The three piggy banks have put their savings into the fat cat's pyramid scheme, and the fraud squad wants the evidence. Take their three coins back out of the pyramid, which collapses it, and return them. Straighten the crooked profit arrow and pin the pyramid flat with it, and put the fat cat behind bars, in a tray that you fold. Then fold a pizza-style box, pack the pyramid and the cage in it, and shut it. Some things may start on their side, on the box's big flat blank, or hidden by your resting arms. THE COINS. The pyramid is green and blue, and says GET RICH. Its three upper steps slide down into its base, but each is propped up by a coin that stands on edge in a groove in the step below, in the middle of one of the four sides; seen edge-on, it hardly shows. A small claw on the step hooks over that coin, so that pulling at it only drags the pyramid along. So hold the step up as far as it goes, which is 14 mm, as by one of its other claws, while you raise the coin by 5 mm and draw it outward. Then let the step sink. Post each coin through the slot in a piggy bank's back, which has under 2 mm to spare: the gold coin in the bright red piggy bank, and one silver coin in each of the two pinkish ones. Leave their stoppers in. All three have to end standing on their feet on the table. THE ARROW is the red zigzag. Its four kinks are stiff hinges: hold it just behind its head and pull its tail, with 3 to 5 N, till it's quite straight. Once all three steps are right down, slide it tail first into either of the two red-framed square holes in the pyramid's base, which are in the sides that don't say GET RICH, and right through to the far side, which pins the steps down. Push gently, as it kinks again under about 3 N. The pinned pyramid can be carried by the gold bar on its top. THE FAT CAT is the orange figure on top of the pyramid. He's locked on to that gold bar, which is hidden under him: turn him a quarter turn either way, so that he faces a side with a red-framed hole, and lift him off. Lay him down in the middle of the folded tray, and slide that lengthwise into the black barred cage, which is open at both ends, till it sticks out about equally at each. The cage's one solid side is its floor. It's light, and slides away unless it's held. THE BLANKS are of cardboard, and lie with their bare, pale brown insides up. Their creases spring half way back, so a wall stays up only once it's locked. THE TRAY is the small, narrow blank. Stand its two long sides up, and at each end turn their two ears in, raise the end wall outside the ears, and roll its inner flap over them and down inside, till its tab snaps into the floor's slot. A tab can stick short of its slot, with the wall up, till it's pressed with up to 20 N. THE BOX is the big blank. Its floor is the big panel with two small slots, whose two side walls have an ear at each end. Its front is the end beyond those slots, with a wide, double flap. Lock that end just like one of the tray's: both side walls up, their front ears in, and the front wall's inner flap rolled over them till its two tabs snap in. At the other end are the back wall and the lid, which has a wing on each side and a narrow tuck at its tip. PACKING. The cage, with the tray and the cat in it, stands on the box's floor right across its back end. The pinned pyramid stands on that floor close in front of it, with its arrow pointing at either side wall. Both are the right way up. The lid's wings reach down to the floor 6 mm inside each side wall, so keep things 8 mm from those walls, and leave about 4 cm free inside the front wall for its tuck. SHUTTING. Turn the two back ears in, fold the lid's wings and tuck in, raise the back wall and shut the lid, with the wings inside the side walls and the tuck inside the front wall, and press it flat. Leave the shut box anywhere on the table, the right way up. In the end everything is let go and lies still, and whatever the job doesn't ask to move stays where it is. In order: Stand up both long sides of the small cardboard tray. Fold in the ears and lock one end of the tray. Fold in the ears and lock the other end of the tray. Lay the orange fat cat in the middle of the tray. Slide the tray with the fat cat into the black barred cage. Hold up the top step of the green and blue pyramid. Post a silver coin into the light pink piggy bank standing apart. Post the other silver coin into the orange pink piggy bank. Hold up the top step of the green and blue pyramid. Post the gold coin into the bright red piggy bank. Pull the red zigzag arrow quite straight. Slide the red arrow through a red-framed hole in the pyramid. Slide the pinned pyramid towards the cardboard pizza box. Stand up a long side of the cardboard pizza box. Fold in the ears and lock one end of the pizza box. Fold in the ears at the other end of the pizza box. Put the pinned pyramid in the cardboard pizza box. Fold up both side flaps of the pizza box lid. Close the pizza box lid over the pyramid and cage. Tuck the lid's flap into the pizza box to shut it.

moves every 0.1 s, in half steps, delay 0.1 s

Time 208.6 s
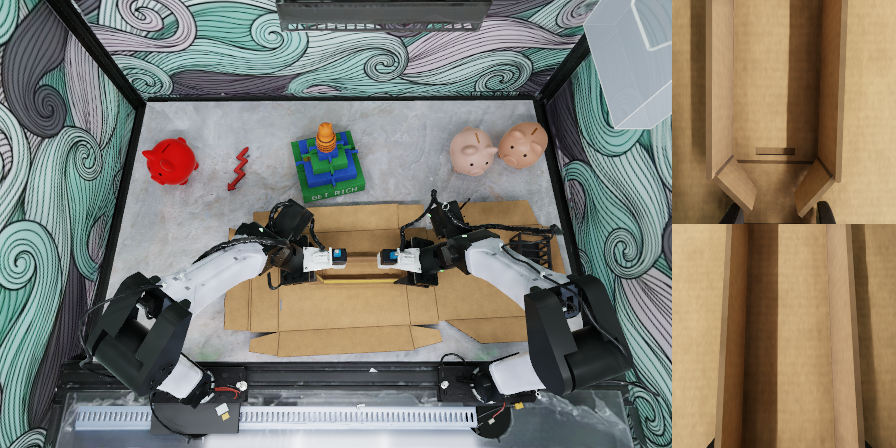C569 R533720306443582499499500600056 L484716305536593500506498400035

R497498502 L485418507495484491500
R497498502 L481426505485464487500
R497498502 L471454495472444487500
L466474489463432488500
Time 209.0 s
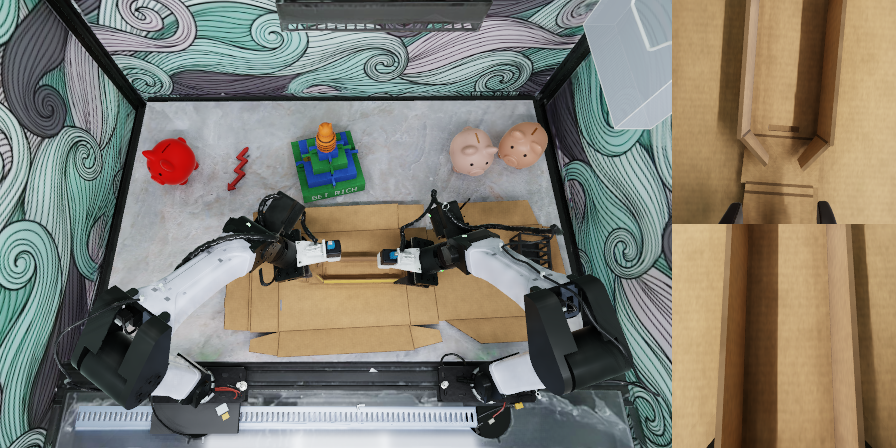C569 R533720306443582499499500600056 L480708307538592502519494402035

R497498502 L467484487459424489500
R498498501 L469488489457420488500
L471486492457418488495
L472484497459416486495
